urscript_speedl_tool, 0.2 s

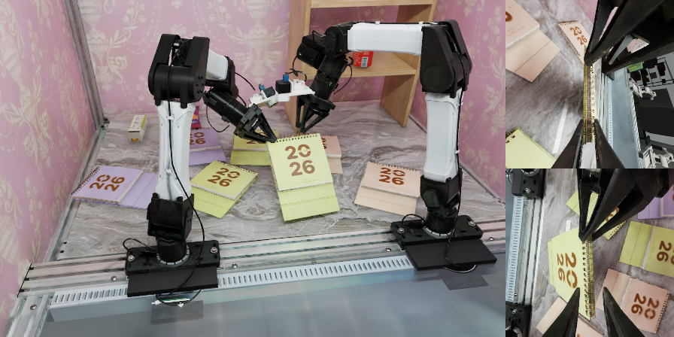R 131 475 923, -41 90 -16, -24 7 97, 32. L 46 501 897, 80 52 -29, 20 -70 -69, 15. Camera 657, 0 55 83, 100 0 0

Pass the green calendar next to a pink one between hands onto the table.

speedl(in_tool([-0.100, 0.012, -0.038, -0.01, 0.00, 0.38]), a=5) # right
rq_move(170) # right
speedl(in_tool([-0.020, -0.003, 0.017, -0.08, -0.11, 0.07]), a=5) # left
rq_move(255) # left
